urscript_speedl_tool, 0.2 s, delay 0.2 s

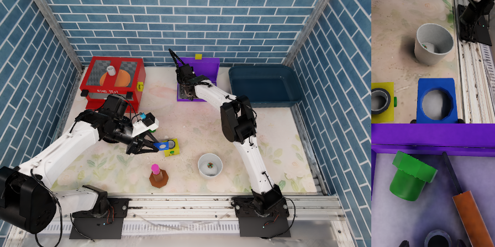R 29 804 663, -2 83 55, 100 -1 4, 37. L -101 652 296, 84 53 -13, 5 -31 -95, 31. Camera 833, 1 86 51, 100 -1 0

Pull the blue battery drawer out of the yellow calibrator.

speedl(in_tool([0.000, -0.001, 0.003, 0.00, 0.00, 0.00]), a=5) # right
rq_move(156) # right
speedl(in_tool([-0.105, -0.059, -0.015, 0.37, -0.01, 0.12]), a=5) # left
rq_move(255) # left
